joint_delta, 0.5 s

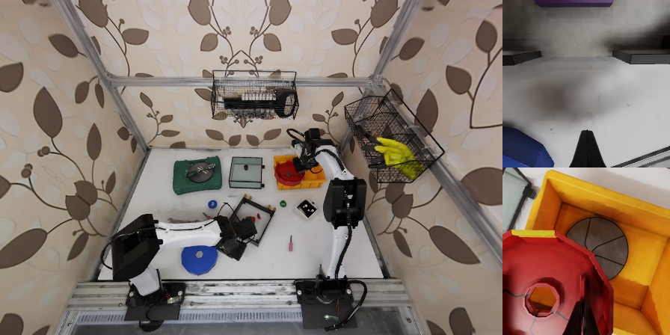R joints 1 120 108 -57 -8 -18, 489 -265 125, 33 16 -93, 36 -93 -3, 4. L joints -65 99 59 -46 -3 -34, 141 30 35, 6 -5 -100, -49 -87 1, 0. Camera -121 -35 885, 63 -1 -78, -1 -100 0

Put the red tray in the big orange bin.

R463561603491546599496 L507496497520479498500
